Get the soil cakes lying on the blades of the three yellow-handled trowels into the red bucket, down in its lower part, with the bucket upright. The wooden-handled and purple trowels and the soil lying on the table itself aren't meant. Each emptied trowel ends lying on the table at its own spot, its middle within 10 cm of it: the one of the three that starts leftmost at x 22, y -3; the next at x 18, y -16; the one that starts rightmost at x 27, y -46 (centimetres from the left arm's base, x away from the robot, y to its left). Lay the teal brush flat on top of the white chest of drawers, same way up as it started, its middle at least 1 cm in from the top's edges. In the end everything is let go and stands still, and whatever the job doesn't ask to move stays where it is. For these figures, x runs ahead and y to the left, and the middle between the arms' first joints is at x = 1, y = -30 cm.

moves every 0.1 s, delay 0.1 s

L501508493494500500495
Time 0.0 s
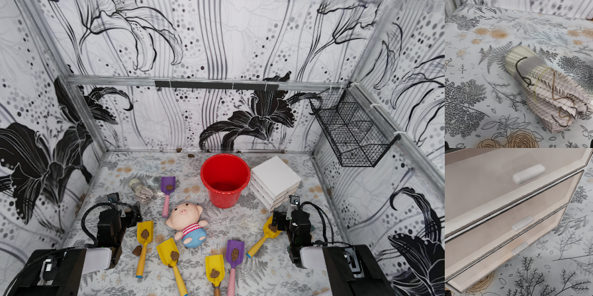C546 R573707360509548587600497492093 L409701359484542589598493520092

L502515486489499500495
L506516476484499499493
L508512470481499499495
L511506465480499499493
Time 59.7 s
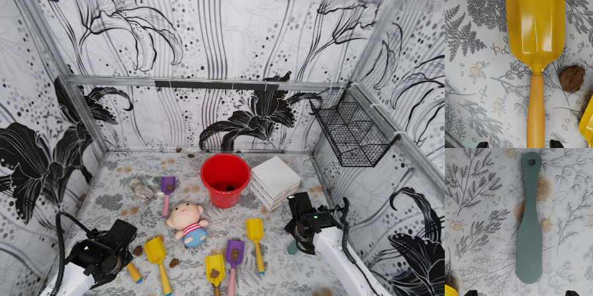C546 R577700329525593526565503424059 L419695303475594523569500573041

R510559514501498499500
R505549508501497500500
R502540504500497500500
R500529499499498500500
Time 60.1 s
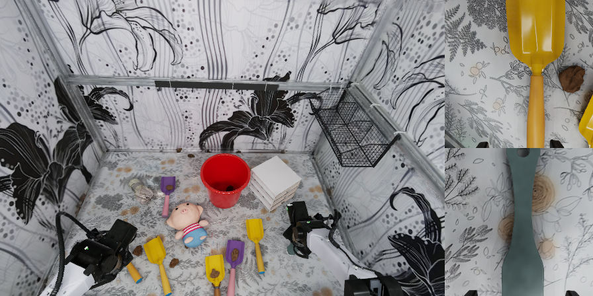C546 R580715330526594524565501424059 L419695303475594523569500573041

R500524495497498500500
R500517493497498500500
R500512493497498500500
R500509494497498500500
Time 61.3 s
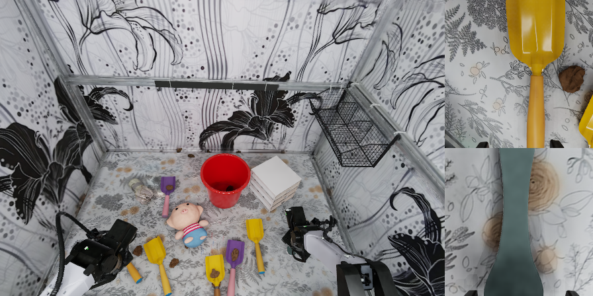C546 R580720328526594521567498425059 L419695303475594523569500573041

R498500501
hold
hold
hold
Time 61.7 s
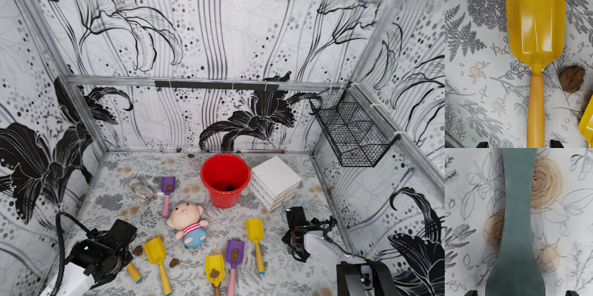C546 R580720328525595521567499426059 L419695303475594523569500573041

hold
hold
R500499500501501499460
R500499500501501500460
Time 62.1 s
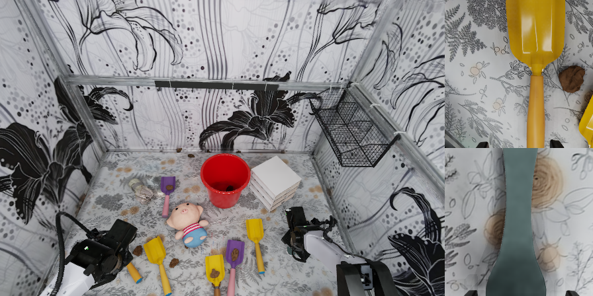C546 R580720328525595521567499426038 L419695303475594523569500573041

R500499500501501500460
R501499500500501499466
R500499500500501499466
R501499500500501499466
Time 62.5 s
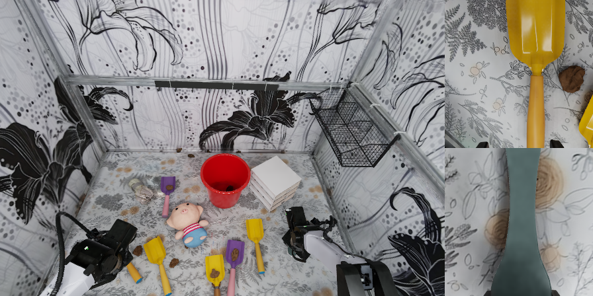C546 R580720328525595521567499425036 L419695303475594523569500573041

R502495495498501499490
R502490490495500499490
R501475493495499499490
R500461499495497499490
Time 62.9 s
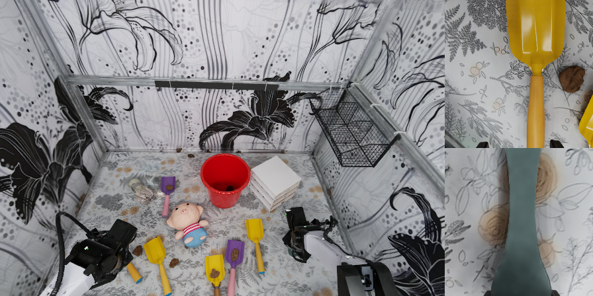C546 R580719326525595518566496425036 L419695303475594523569500573041

R497447517498493499490
R494441527498490498490
R491443535498487498490
R489447538496485498490
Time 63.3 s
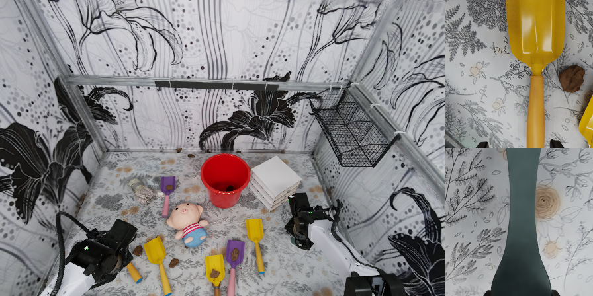C546 R578698339524594525571500430036 L419695303475594523569500573041

R487454539495483498490
R485457540494482498490
R482463543495481499490
R479468546495480500490
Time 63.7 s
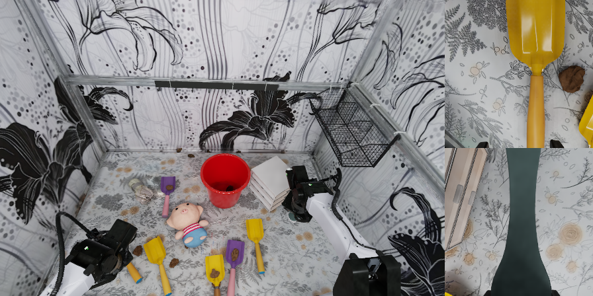C546 R574683355523594527580498441036 L419695303475594523569500573041

R477476548495480501490
R476481550495480501490
R476486549496480502490
R476489548497481502490
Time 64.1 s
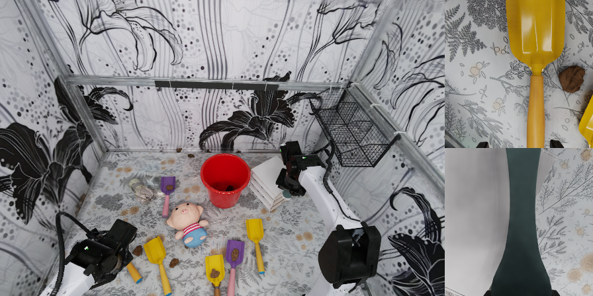C546 R568676373517594530589498454036 L419695303475594523569500573041

R478497543500483502490
R480504539502485502490
R484515525501489501490
R488520519502493501490
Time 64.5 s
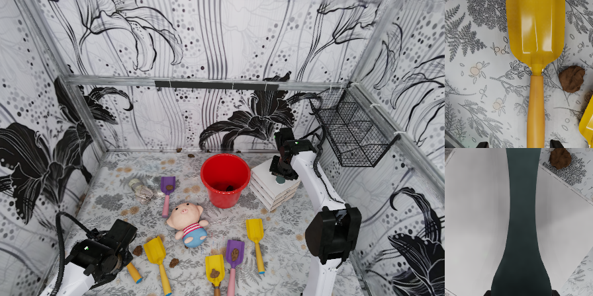C546 R564677383513594531593499463036 L419695303475594523569500573041

R491520510501495501490
R493521503499496501490
R493513502499496501490
R493505504500496501490
